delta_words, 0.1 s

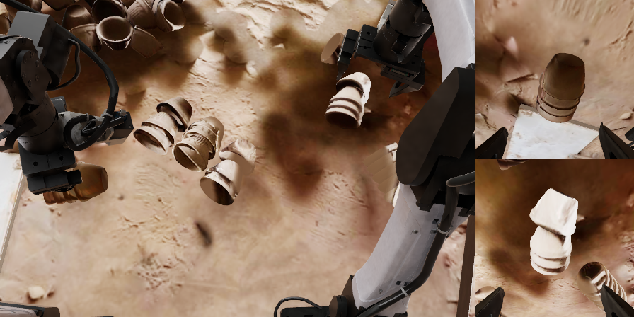R 267 551 399, -3 100 -1, 95 2 -30, 92. L -233 561 238, -10 99 3, 33 6 -94, 87. Camera 681, 7 91 40, 100 -7 0

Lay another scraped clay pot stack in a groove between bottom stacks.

R right 2 down 29 away 18 tipnear 1 cw 3 tipright 1 L left 4 down 13 near 7 tipnear 2 cw 12 tipright 5 open 5
